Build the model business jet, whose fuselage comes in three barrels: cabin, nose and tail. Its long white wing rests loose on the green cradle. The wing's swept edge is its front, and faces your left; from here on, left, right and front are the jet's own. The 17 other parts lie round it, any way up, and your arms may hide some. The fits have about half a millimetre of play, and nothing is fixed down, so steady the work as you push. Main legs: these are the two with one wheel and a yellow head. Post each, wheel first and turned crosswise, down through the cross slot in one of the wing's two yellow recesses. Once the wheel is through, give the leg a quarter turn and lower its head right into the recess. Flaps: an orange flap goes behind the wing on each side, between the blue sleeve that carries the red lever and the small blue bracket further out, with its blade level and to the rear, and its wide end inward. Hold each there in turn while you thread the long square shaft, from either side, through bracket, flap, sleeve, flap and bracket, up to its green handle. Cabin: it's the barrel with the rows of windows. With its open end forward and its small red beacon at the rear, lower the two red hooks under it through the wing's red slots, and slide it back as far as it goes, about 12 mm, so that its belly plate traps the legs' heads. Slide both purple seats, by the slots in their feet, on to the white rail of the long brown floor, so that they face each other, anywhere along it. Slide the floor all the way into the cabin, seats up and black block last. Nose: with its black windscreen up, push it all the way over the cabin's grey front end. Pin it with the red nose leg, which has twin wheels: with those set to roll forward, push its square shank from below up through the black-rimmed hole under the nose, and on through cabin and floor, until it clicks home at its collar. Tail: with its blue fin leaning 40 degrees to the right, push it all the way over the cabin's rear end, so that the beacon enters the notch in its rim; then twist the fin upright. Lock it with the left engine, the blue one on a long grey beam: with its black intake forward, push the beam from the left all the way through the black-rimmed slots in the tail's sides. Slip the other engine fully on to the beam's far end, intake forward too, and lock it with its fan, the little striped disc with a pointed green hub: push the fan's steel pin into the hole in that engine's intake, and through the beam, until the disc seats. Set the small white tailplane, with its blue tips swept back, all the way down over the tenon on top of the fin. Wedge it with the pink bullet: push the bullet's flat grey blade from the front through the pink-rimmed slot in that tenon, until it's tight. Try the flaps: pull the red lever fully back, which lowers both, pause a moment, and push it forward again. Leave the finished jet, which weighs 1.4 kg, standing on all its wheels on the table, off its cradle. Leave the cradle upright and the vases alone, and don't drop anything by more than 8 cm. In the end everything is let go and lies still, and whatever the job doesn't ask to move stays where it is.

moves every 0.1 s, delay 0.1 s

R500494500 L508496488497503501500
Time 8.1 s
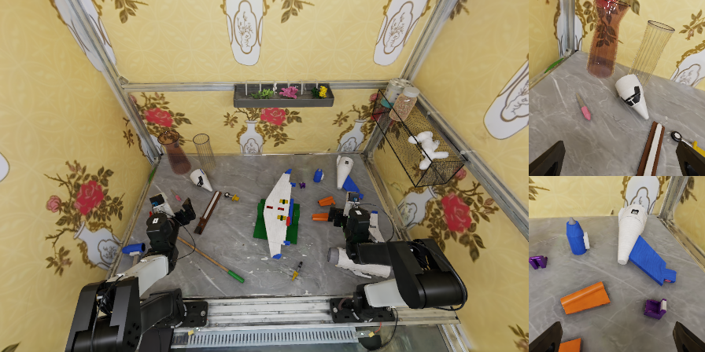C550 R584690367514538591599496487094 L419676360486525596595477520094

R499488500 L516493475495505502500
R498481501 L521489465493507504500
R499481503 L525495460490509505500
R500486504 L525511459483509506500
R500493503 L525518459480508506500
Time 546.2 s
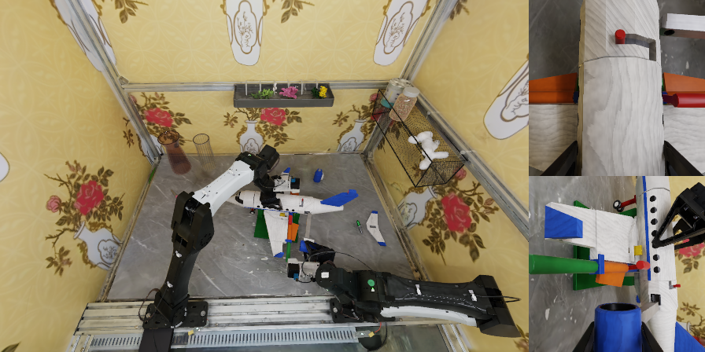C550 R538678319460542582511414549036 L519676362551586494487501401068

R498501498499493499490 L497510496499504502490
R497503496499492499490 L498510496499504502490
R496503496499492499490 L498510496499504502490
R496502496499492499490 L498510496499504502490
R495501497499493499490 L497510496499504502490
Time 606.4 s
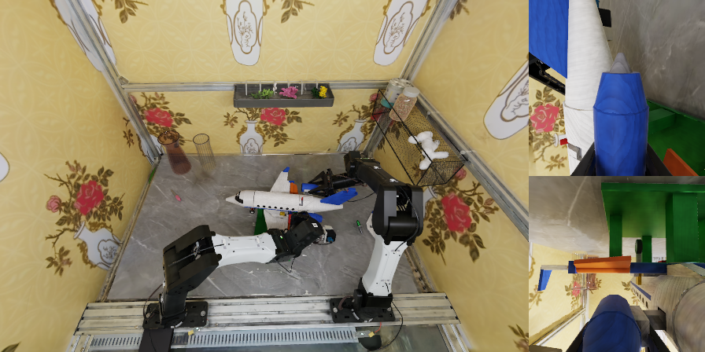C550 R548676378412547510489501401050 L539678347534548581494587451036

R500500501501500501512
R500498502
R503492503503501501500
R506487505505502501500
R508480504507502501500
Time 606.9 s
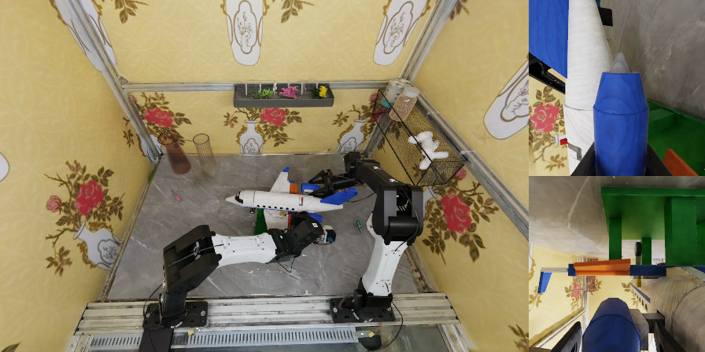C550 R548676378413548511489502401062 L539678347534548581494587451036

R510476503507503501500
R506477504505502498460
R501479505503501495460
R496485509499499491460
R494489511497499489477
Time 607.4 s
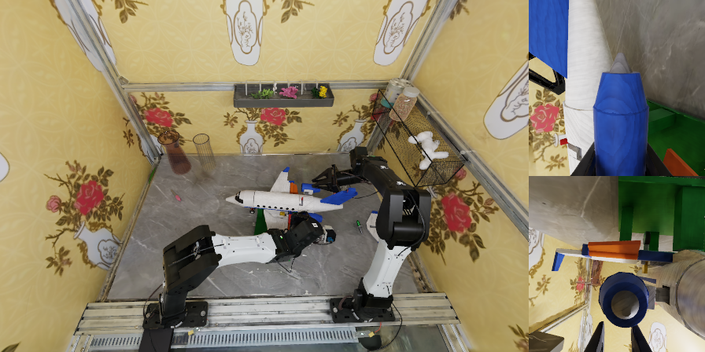C550 R551668380415550517487510401011 L539678347534548581494587451036

R491496510494498487489
R490508508489498487500
R492516508486499486500
R493517508485499486500
R494515506486500486500
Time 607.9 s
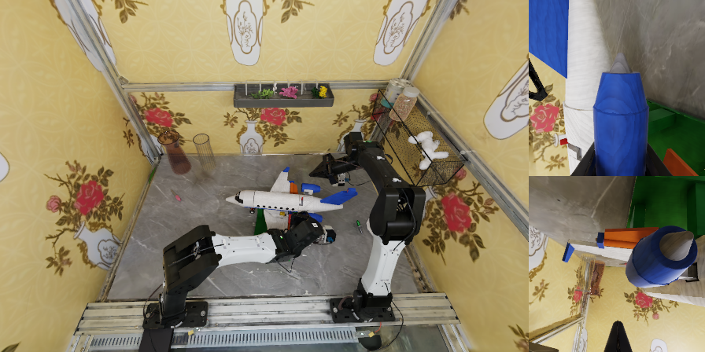C550 R547663386423563513491510401000 L539678347534548581494587451036

R494513506487500486500
R494515504486500485500
R494516505486499485500
R495523502487499487500
R497529498487500489500
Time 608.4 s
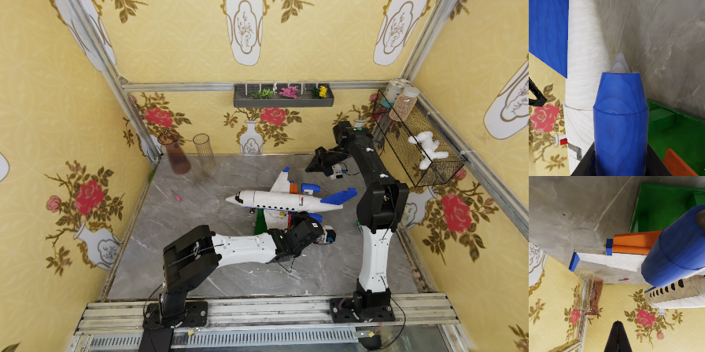C550 R544663391434575508494506400000 L539678347534548581494587451036

R499532493488500492500
R500529496491501495500
R500526498494500497500
R499523499495500498500
R498519501497500498500
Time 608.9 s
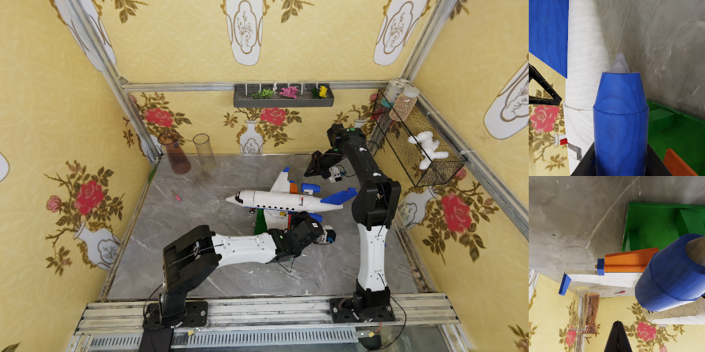C550 R544670388439579502493497400000 L539678347534548581494587451036

R498517502
R498518501
R498516500
R497511501
R497507501
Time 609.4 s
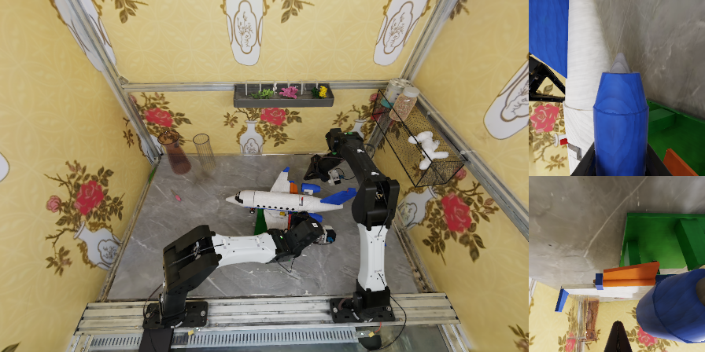C550 R544675389439580501493496400000 L539678347534548581494587451036

R497503501
R497504499
R497503499
R497503498
R498503499
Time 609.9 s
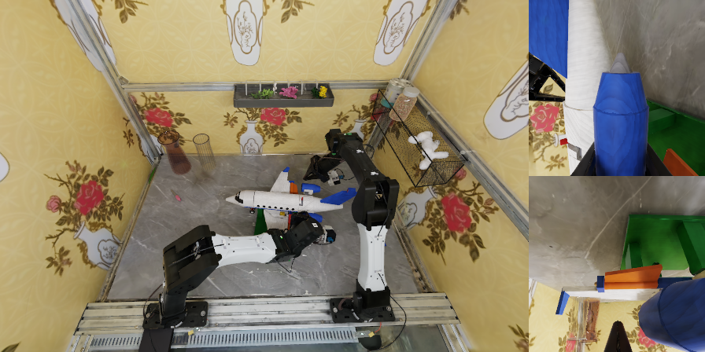C550 R544675389440580501493497400000 L539678347534548581494587451036

R499502499
R500502500
R500502500
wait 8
R500502497
R499502494
R499503491
R499501489
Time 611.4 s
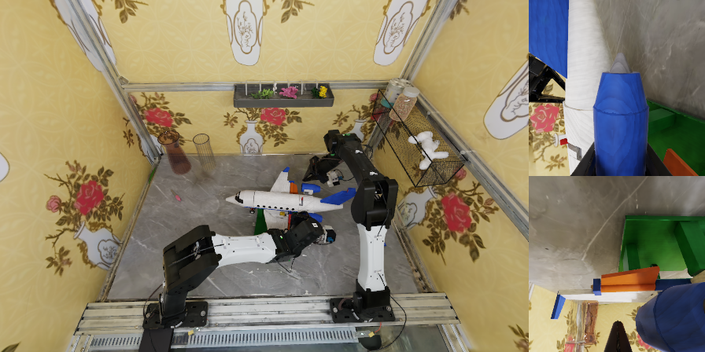C550 R543678387440580498494493400000 L539678347534548581494587451036

R499493492
R499486493505500501500
R499486491503500501500
R498488490
R498489488
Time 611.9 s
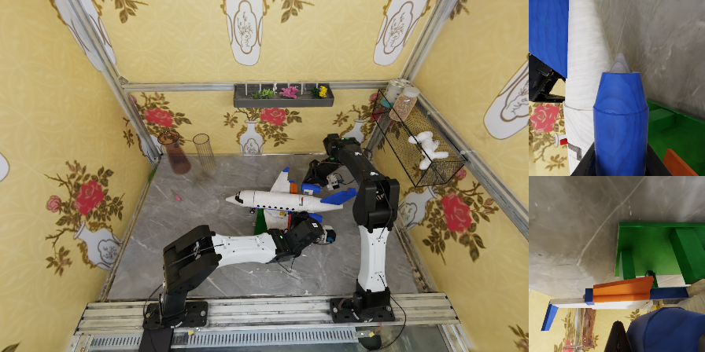C550 R543679386440580500494495400000 L539678347534548581494587451036

R498489487
R498490486
R497490485
R497490484
R497490483497500501500
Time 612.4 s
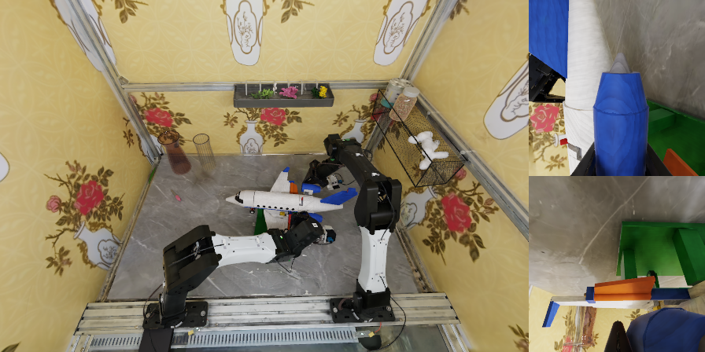C550 R543679386440580502493498400000 L539678347534548581494587451036

R497490481496500501500
R497491480496499501500
R497491480495499501500
R497491480495499501500
R497491480495499501500
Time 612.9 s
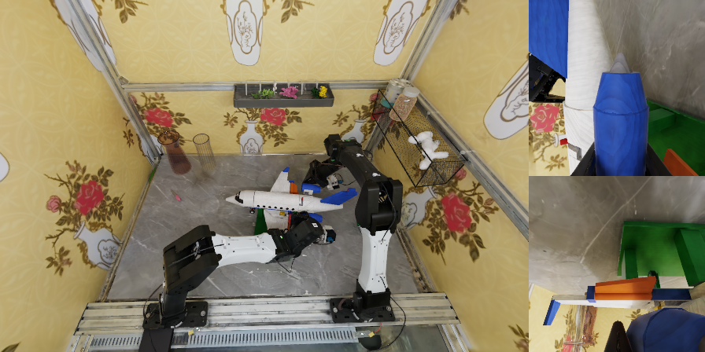C550 R543679386440580503493499400000 L539678347534548581494587451036

R497491480495499501500
R497491480495499501500
R497492481494499500500
R497495482493499500500
R498499492496500501500
hold
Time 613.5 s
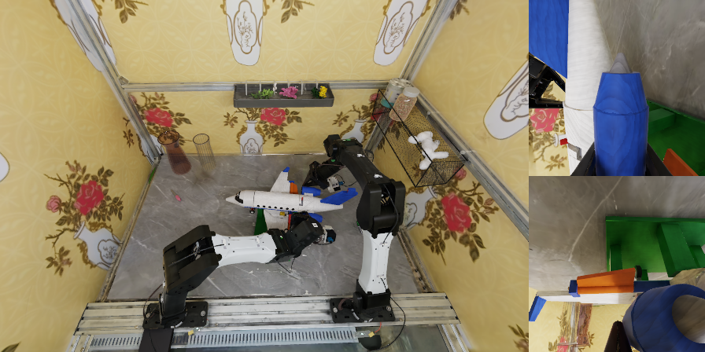C550 R543676381441580499494495400000 L539678347534548581494587451036

hold
hold
R500501499
R499501498
R499501498498500501500
R499501498
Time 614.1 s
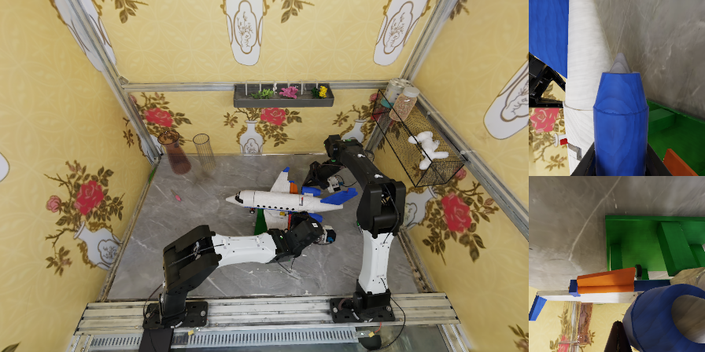C550 R543676381440580500494495400000 L539678347534548581494587451036

R499501498
R499501498
R499501498
R499501498
R499501498
R500501498
R500501498
R500503498
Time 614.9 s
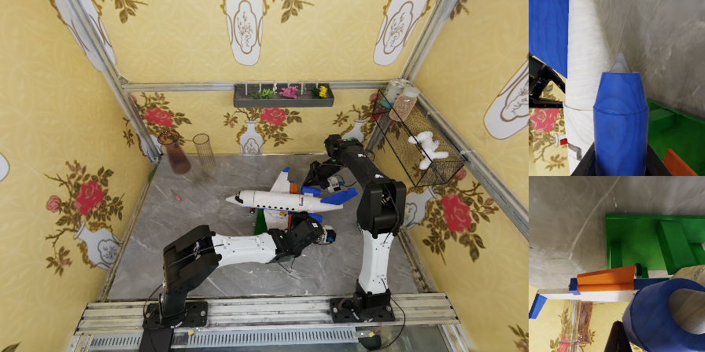C550 R543676381440580500494495400000 L539678347534548581494587451036

R500504498
R500504498
R500504498
R500504498
R501501504499500500500 L501500500500500500520
R503498510500501500500 L500500501500500500520
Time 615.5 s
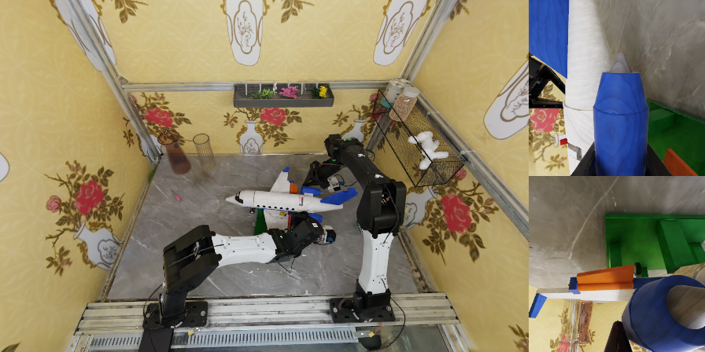C550 R543675381439580499494494400000 L540678347535548581494587451039

R504486513 L500500500500500500516
R504473518505501500500 L495500499
R506467519512497499500 L494499499
R509468521519493498500 L494500499
R512478522526488496500 L492496491500501502500
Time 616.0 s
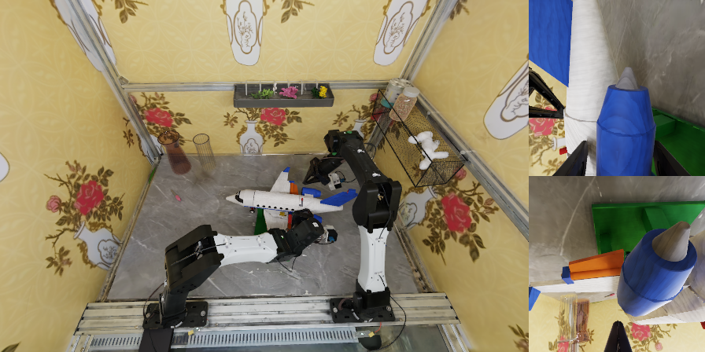C550 R542668379439579492497487401000 L541678347536548580495587451055

R515487524530485494500 L490491483500502501500
R517491526533483493500 L487487476500504501500
R519489528537483491500 L486481474501504499500
R521485529540482490500 L483475473500503498500
R523480532543482490500 L479474474499501497500
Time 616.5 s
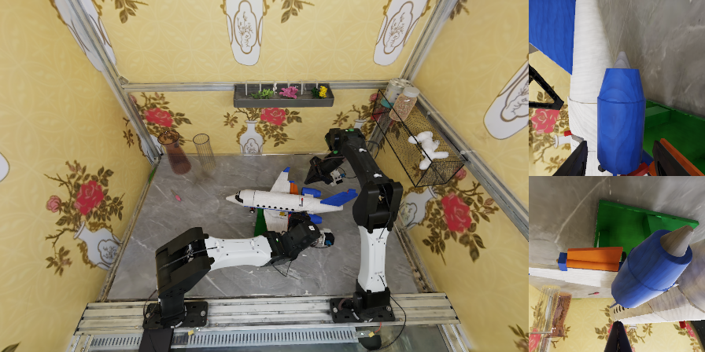C550 R544668377442581490517501401000 L537675342539547579494587451055

R523477534542484491500 L471472481497496497500
R523479535540486491500 L465470487495492496500
R522482536537487491500 L461470491493488496500
R520484535533491491500 L467480493494490498500
R520483536534491491500 L465482496493488498500
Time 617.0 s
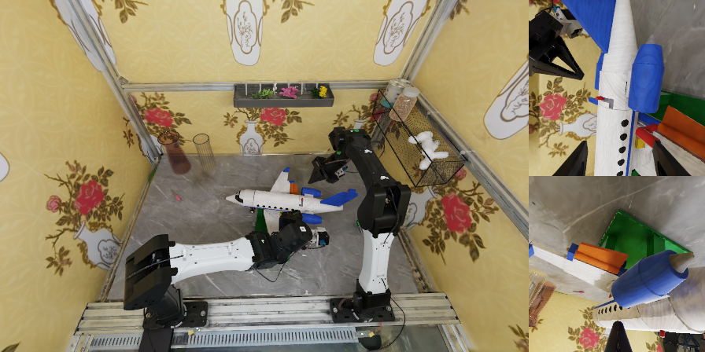C550 R547666378445584497536520409000 L528663337537548579503585447055

R522482535535490490500 L462480499492486496500
R523480535536490490500 L459475501492485495500
R526479536537488489500 L454474509492482493500
R528480536538487488500 L451477514491480492500
R526481537536489488500 L458486512492483494500
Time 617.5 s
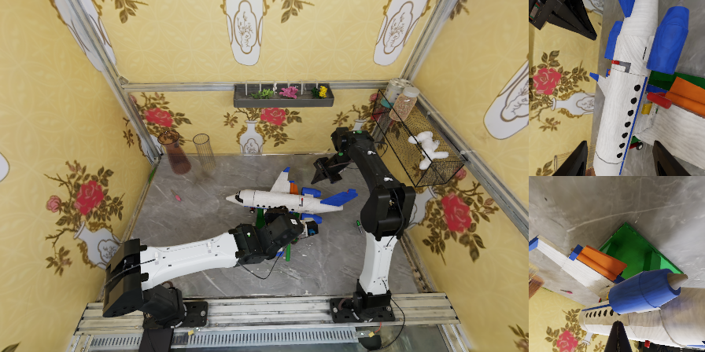C550 R550667378450586502550531419000 L515656338528554580518579441055

R528482536536488487538 L458491512492483494500
R529482537537487486538 L458493511491483492500
R528481536535489487525 L463492510492485492500
R528482537533491487500 L462491511492484491484
R528483537531492487500 L462492511492484490484
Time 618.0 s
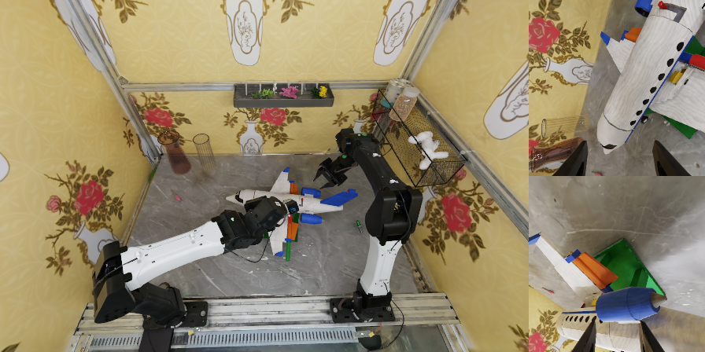C550 R555668377455589507564537433037 L501654345515559579536571440048

R526484536529494489500 L466494509493486491491
R528485536528494488500 L464495509493485491500
R529485536528494488500 L463495509493485490500
R527483536528495489500 L467496508494486491500
R531486534527496488500 L465496509494485490500
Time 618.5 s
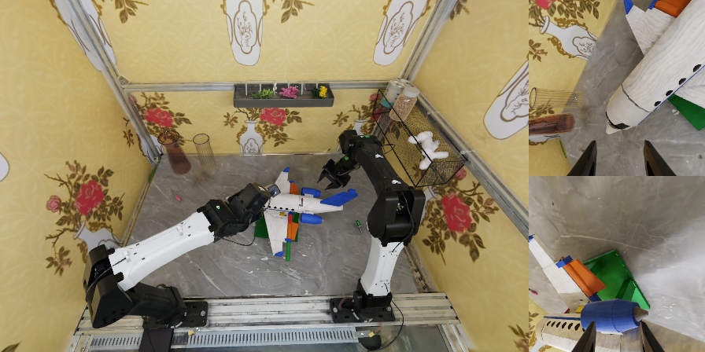C550 R560671378460591508573537443037 L486654352504564577555562445040

R535489533526496486500 L464497508494485490500
R534489533526497487500 L468497506494487491500
R536491534525496486500 L466498507495485490500
R538492533525495485500 L465499507495485489500
R535490534525496486500 L470499505495486490500
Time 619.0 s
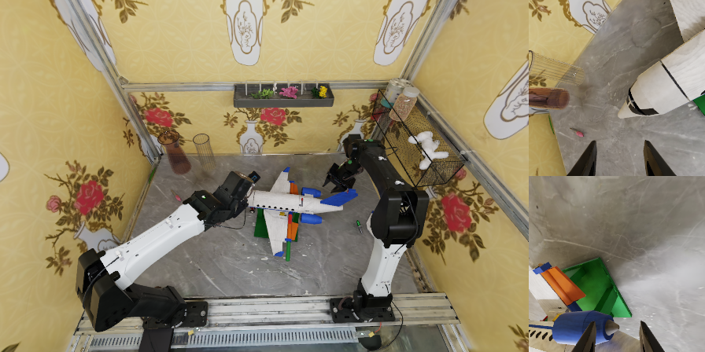C550 R567675376466594508579533449037 L473655357496569573572553454040

R541495531524495484500 L471499504496487491500
R546498528523494482500 L475500502496488492500
R552502526522493480500 L472501504496487491500
R547498528522494481500 L477500502497489493500
R544496529522494482500 L474501503496488492500
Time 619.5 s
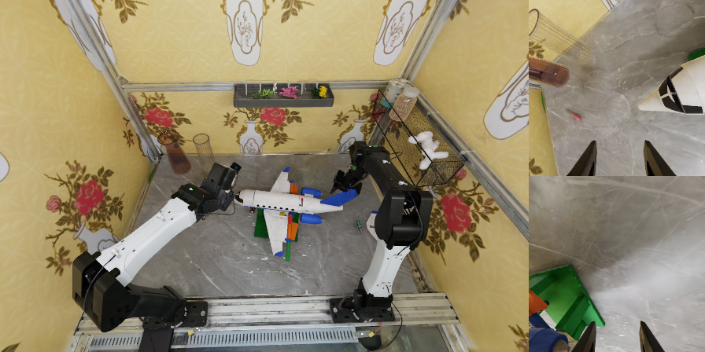C550 R577683372476597504586524456037 L461657361490572568584544466040

R542495528522494483500 L469504505496486491500
R537492528521495485500 L471503504496486492500
R540493527520496484500 L470506505496485491500
R541495526520495483500 L470510505495484490500
R538494527520496484500 L475510504495487491500
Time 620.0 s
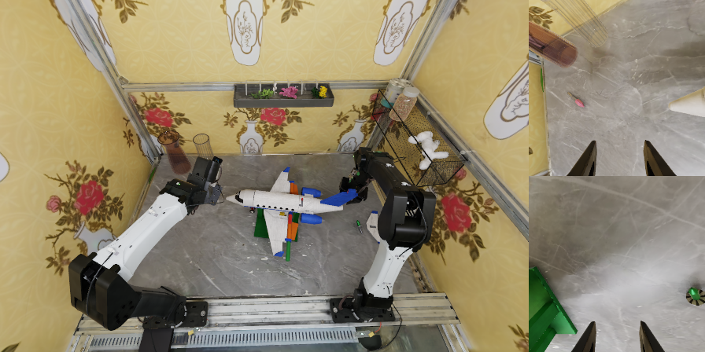C550 R584688369483598502591517463037 L448658364485575564592534482040

R540495524519495484500 L471513506495485491500
R541495524519494484500 L471514506495484491500
R538493525519495485500 L477511505496486492500
R539495523518495484500 L473513506496484491500
R540496522518494483500 L472514506496483490500
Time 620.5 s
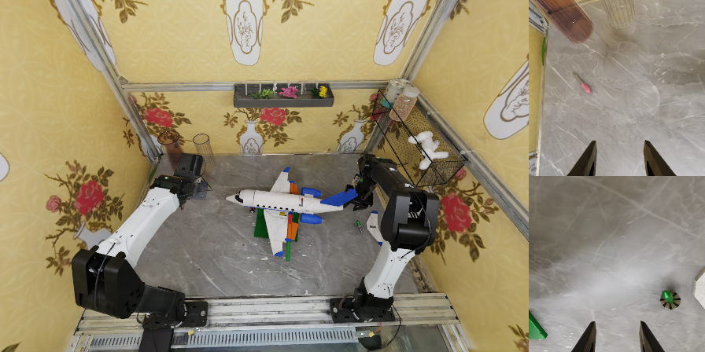C550 R590693364489599498595510470037 L436663367480580557597524500040

R537494524518495484500 L477511505497486492500
R534491524520494485500 L475514505497484491500
R530488525521491486500 L474516506497483490500
R527486526521492487500 L480513506498486492500
R526486526522491487500 L475516508498484492500
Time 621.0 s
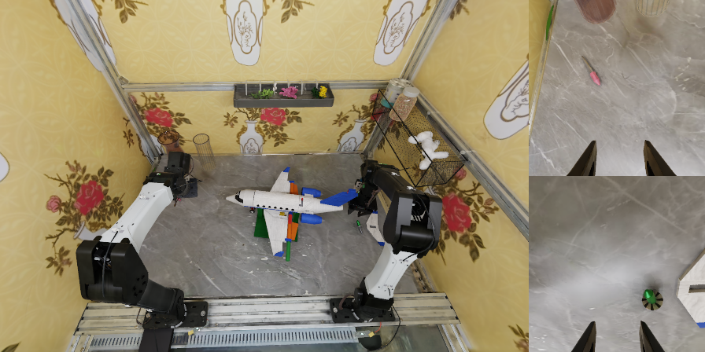C550 R594696359493600496598506479037 L423669369476584549596515522040

R526487525522491487500 L476518509499483491500
R525488525521493487500 L482514509500486492500
R526488522521488487500 L479518511500484492500
R525489518522484486500 L480521513500483491500
R525489518522485486500 L483519513500485492500
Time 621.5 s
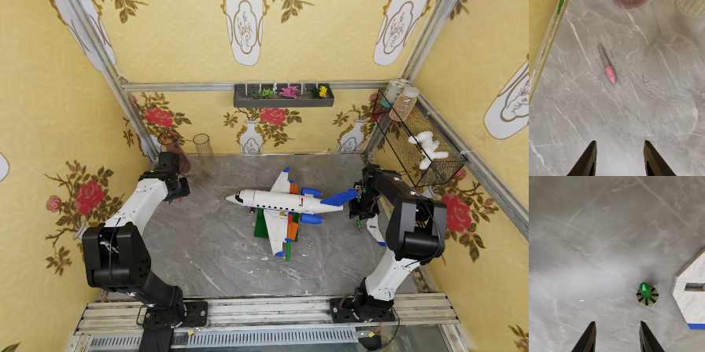C550 R595698354495600497600505493037 L414676372475587543591507540040

R524488519522485486500 L484525515500484492500
R525489522523484486500 L488528517500485493500
R524491519522484486500 L489531521501485493500
R524490523521488486500 L491524516500488494500
R524487531521493487500 L493520514501489495500
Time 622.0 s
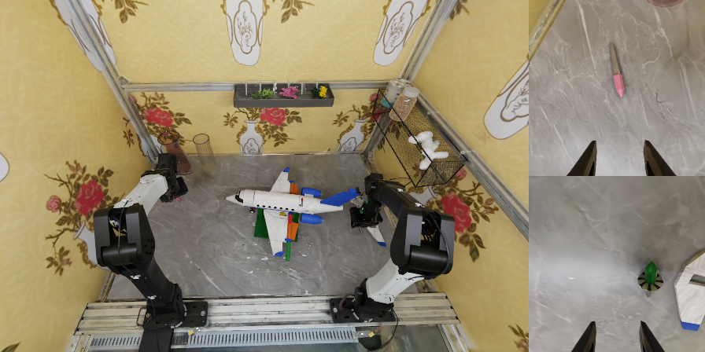C550 R595699346497600500599503513037 L408688378474590536583501556040

R524486536521497488500 L494515513501490496500
R524487536520499489500 L495515513501491496500
R523487535519500489500 L495517510500492497500
R523486534519501489500 L496515507499493497500
R520487533518501491500 L497512506499494497500
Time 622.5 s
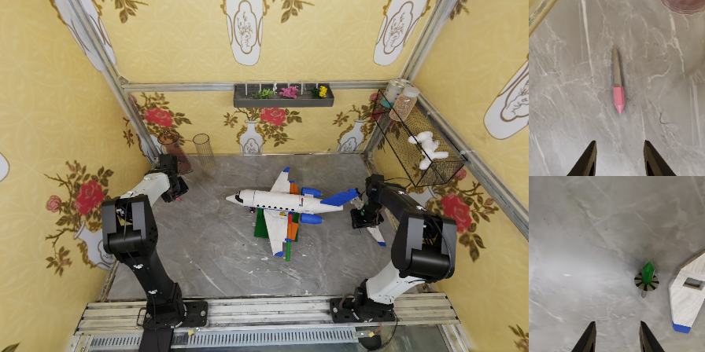C550 R597698347501600504599498517037 L406694382474590535577497564040

R516490530516501493500 L497510506500495498500
R511494526513501495500 L497510504499496498500
R507497522510500497500 L498511503499496498500
R504497518508500498500 L498512503498496498500
R502498515507500499500 L498509502498497498500
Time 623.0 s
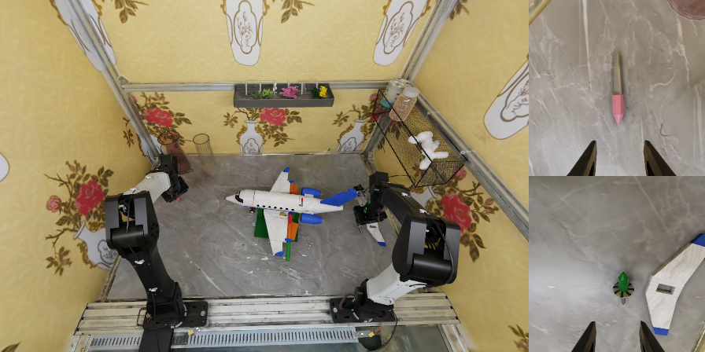C550 R600696352506599513598492516037 L405697384475590534574495567040

R501498511505500499500 L499507501498498499500
R500499507503500500500 L499504499
R499500503 L500504498
L500504498
L500504498
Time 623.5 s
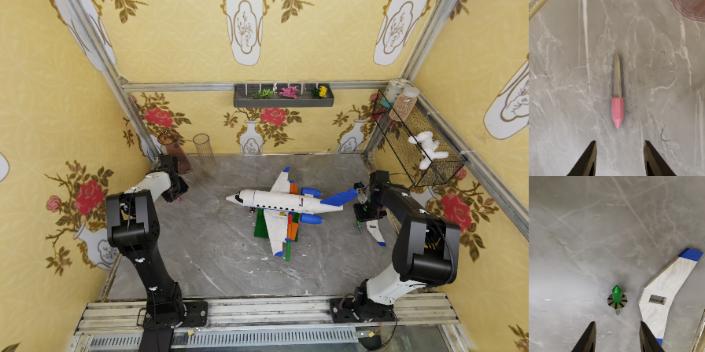C550 R601696355507598518598490515037 L404697385475591534573495568040

L500504498
L500504497
L500503497
L500501497
L500501498
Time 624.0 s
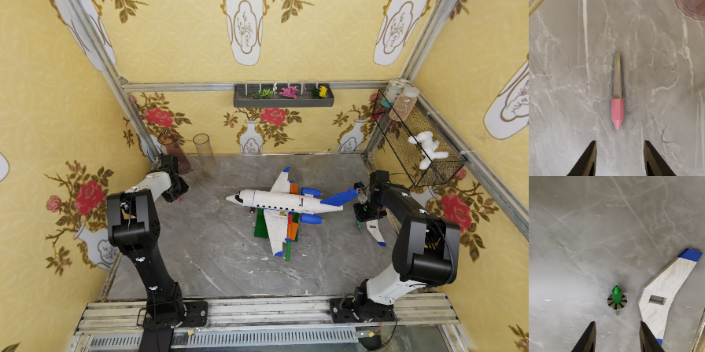C550 R601696355507598518598490515037 L404698385475591533572495569040

hold
hold
hold
hold
hold
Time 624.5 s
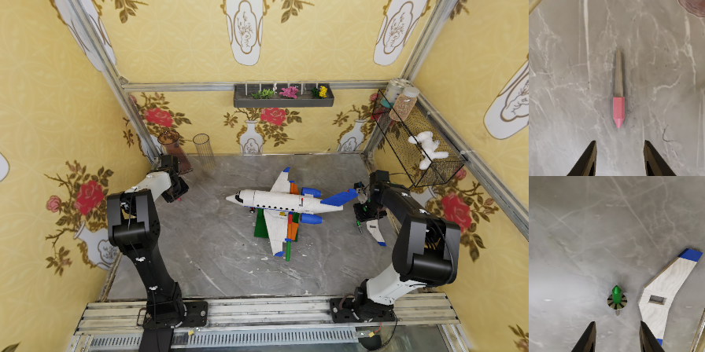C550 R601696355507598518598490515037 L404698385475591532572496569040

hold
R501512502
R502521504500499500500
R502525504
R502525506500498500500
R503520509
R503517509502498499500
R503516508
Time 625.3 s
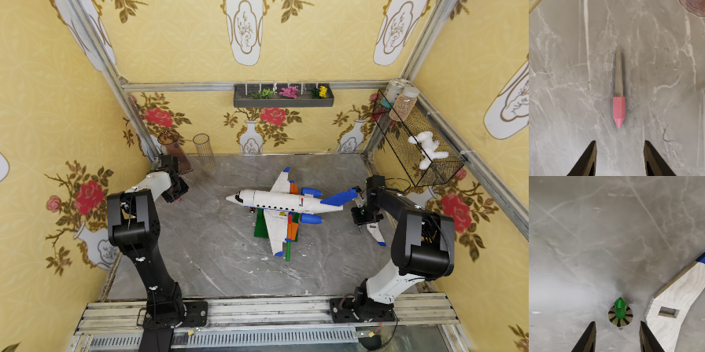C550 R601704355507598517598490516037 L404698385475591532572496569040

R502514506
R502513506
R502513505
R502513505
R502512504
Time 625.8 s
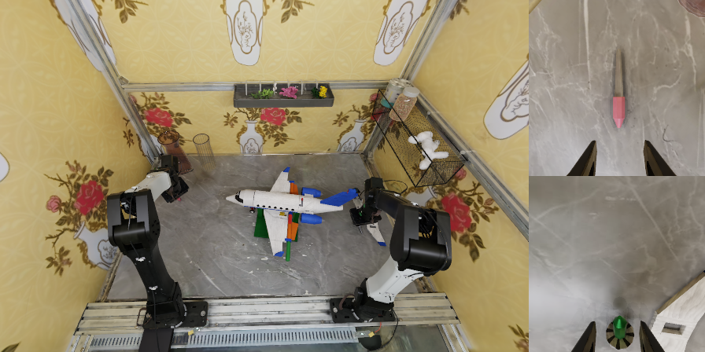C550 R601708356507598517598490516037 L404698385475591532572496569040

R502509503
R502507503
R502505502
R501505501
R501505500500499500463
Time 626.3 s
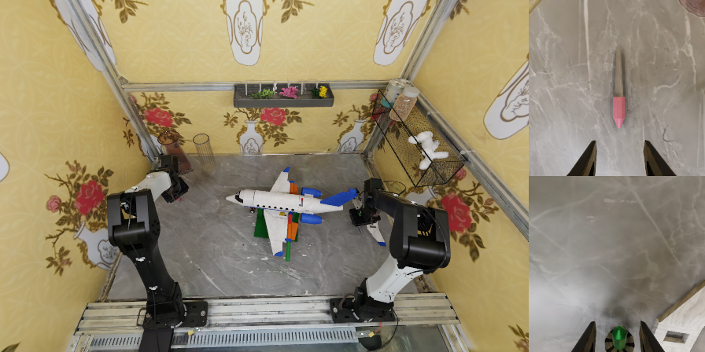C550 R602709357507598518598490516037 L404698385475591532572496569040

R501505501500499500463
R501504500499499500483
R501504500499499500490
R501504500499499500490
R501504500499500500490
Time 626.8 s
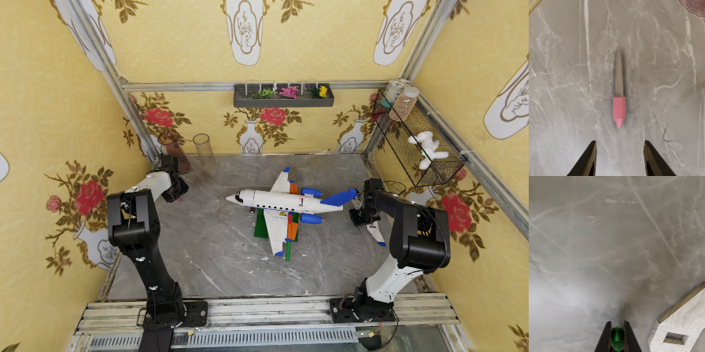C550 R602709357507598518598489518011 L404698385475591532572496569040

R501504500
R501504500
R501504500
R501504500
R501504500
R501504500
R501504500
R501504500
R501504500
R501504500
R501504500
R501504500
R501504500
R501492500
R501479500
R499473507501499501490
R496467516503497501490
R495465522505496501490
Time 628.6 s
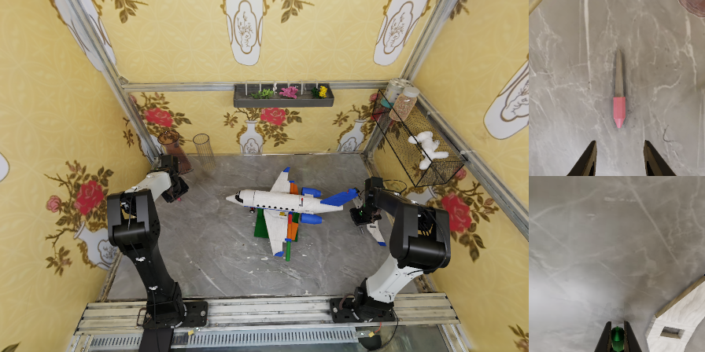C550 R602706358507598517598490518011 L404698385475591532572496569040

R493465523505495501490
R490467525505494502490
R486470526505493502490
R484472528504492503490
R483473529505492503490
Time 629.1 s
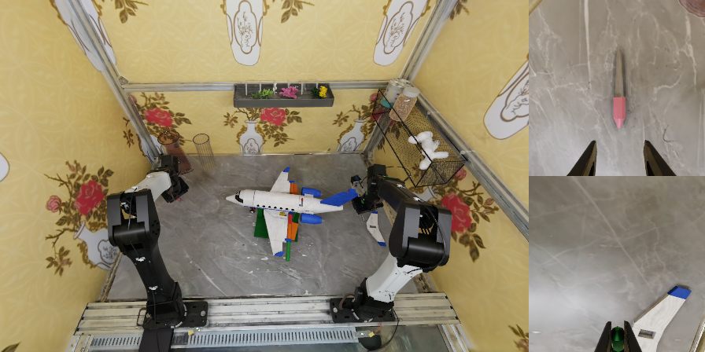C550 R601696368506597524597488523011 L404698385475591532572496569040

R484474526504492503490
R484475523504493502490
R484477520504493502490
R484477519504494502490
R484477519504494502490
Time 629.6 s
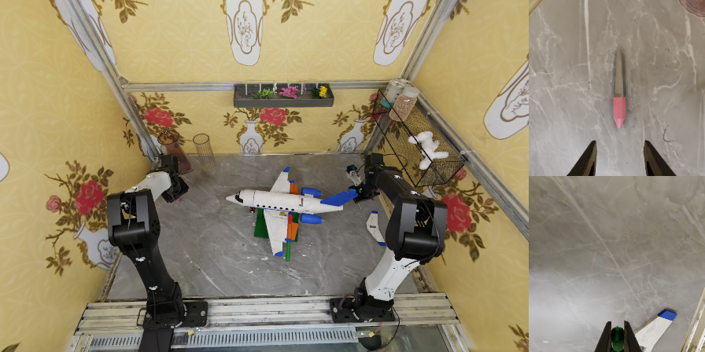C550 R598690377503596528595488529011 L404698385475591532572496569040

R484476521504494502490
R482478518504493502490
R481481515503493501490
R479483511502493501490
R479484511502493501490
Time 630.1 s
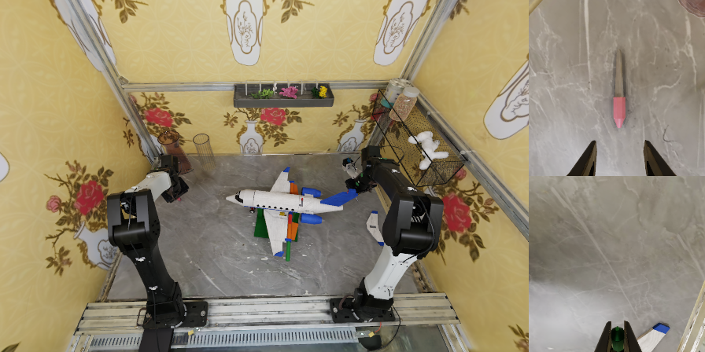C550 R595686383501595531593488534011 L404698385475591532572496569040

R480483511502493500490
R481482512502493500490
R481482512502493500490
R481482512502493500490
R479484509501493499490
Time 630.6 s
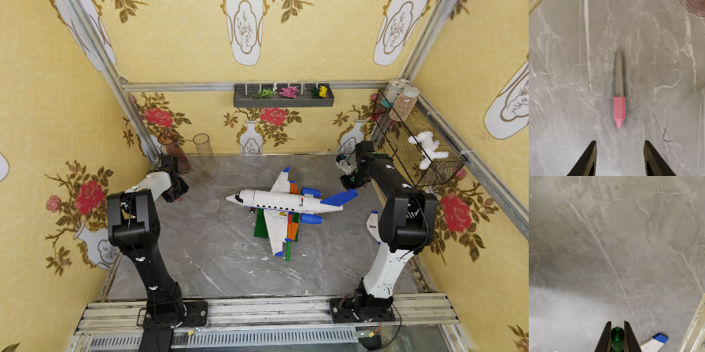C550 R590684387500595532590486541011 L404698385475591532572496569040

R476485508501492498490
R474486507501491498490
R475486506500491497490
R477485507500491496490
R479485506501492496490
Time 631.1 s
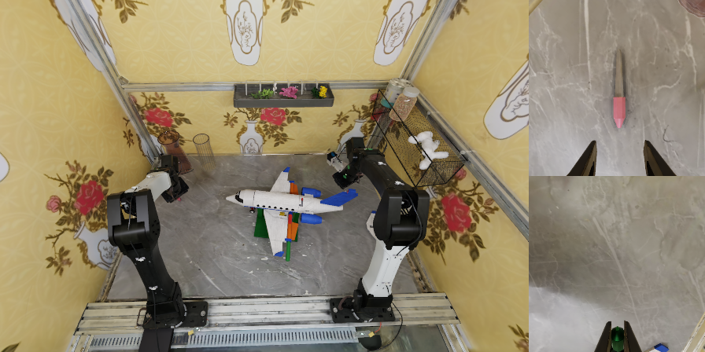C550 R581683390498595531585486550011 L404698385475591532572496569040

R484486504501494497490
R486487502501495497490
R487487503501496497490
R486487503501496498490
R485487503501495498490
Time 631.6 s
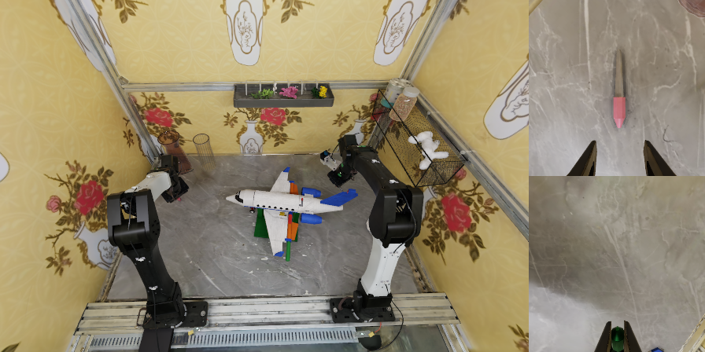C550 R577682391499595530581483556011 L404698385475591532572496569040

R486487503501496498490
R486487502501496498490
R488488502502496498490
R491488501502497499490
R494488501
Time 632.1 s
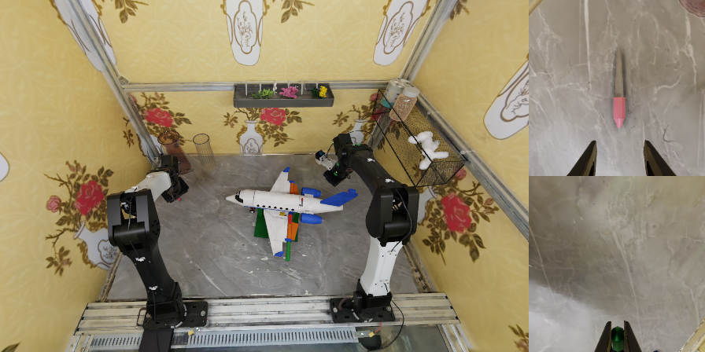C550 R574681391499596530579482559011 L404698385475591532572496569040

R495488501
R495488501
R495488501
R495489501
R496491501
R498493500
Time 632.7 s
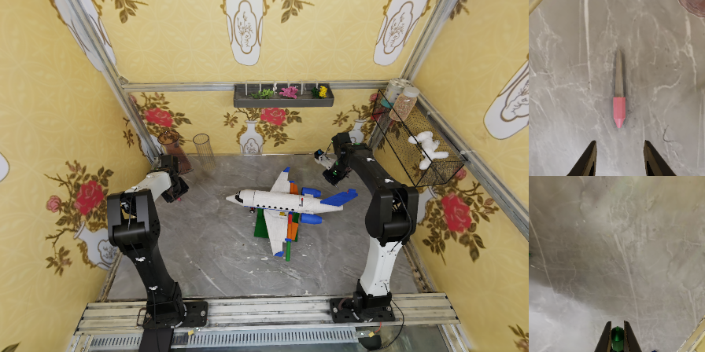C550 R572680392499595530578482560011 L404698385475591532572496569040

R500495500
R501495500
R501496500
R500496500
R500496500
R500496500
R500496500
R500496500
R500497500
